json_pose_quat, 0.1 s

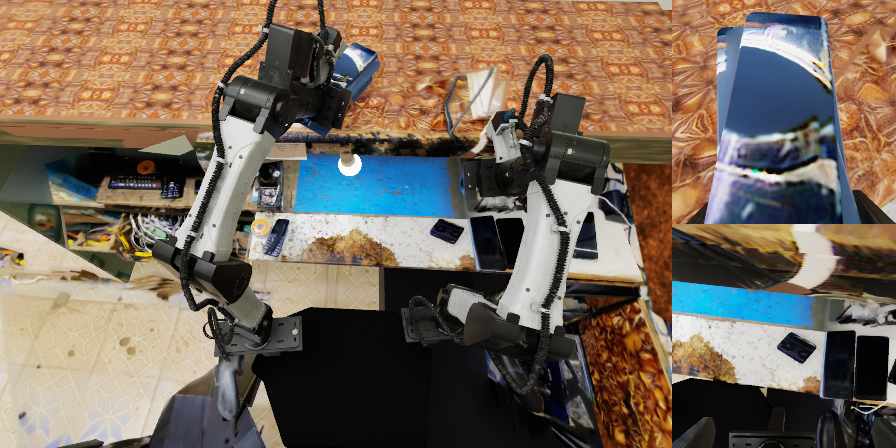R 199 -272 314, 48 1 -88, 1 -100 0, 94. L 362 21 398, 66 -45 -60, -57 -82 0, 74. Camera -169 43 875, 47 -2 -88, -7 -100 -1
{"right": {"position": [0.199, -0.272, 0.314], "rotation": [0.004, -0.969, -0.004, -0.248], "gripper": 0.094}, "left": {"position": [0.362, 0.021, 0.398], "rotation": [0.133, 0.854, -0.265, 0.427], "gripper": 0.074}}

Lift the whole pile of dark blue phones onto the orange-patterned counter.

{"left": {"position": [0.411, 0.019, 0.404], "rotation": [0.118, 0.857, -0.223, 0.449], "gripper": 0.034}}
